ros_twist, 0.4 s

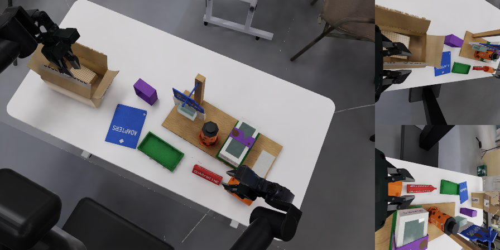R 432 -339 103, -3 71 -70, 100 5 0, 34. L 489 316 197, -19 -48 -85, -96 -8 26, 34. Camera 188 -314 1340, 27 15 -95, 49 -87 0

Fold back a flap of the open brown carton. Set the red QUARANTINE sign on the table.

right_twist: {linear: {x: 0.001, y: 0.069, z: -0.070}, angular: {x: 0.00, y: 0.00, z: 0.00}}
right_gripper: {position: 0.034}
left_twist: {linear: {x: -0.022, y: -0.014, z: -0.048}, angular: {x: 0.01, y: 0.00, z: 0.00}}
left_gripper: {position: 0.034}
